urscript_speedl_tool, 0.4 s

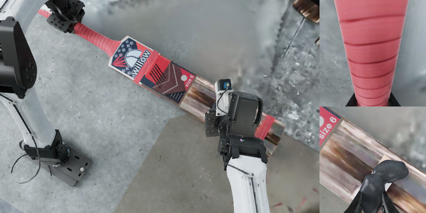R 167 765 113, -4 90 44, 100 0 7, 29. L -269 794 396, 0 100 -1, 51 1 86, 33. Camera 841, 0 99 17, 100 0 0

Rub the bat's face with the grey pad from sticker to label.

speedl(in_tool([-0.075, -0.130, -0.108, 0.01, 0.09, 0.01]), a=5) # right
rq_move(255) # right
speedl(in_tool([0.000, 0.000, 0.000, 0.00, 0.00, 0.00]), a=5) # left
rq_move(255) # left
